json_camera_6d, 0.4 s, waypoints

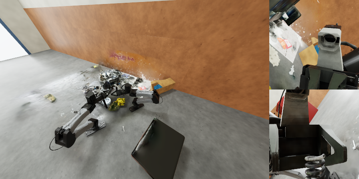R -242 52 847, -95 18 -25, -22 15 96, 17. L -270 29 839, 67 -49 57, 47 -31 -82, 59. Camera 903, 0 -72 -69
{"right": {"position": [-0.242, 0.052, 0.847], "rotation": [-0.213, -0.971, 0.106, -0.222, 0.154, 0.963], "gripper": 0.017}, "left": {"position": [-0.270, 0.029, 0.839], "rotation": [-0.578, -0.815, -0.022, 0.472, -0.312, -0.825], "gripper": 0.059}}

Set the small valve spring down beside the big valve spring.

{"right": {"position": [-0.238, 0.047, 0.837], "rotation": [-0.202, -0.975, 0.091, -0.254, 0.142, 0.957], "gripper": 0.000}, "left": {"position": [-0.268, 0.024, 0.830], "rotation": [-0.579, -0.815, -0.037, 0.460, -0.289, -0.839], "gripper": 0.060}}
